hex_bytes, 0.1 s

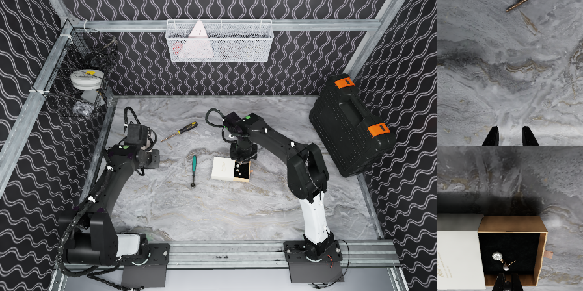R 98 873 446, 0 100 -3, 99 -1 -10, 7. L -256 816 420, 0 92 40, 100 0 1, 23. Camera 947, 0 86 51, 100 0 0

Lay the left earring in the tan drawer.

800800800800800800FF4800800800800800800BE6
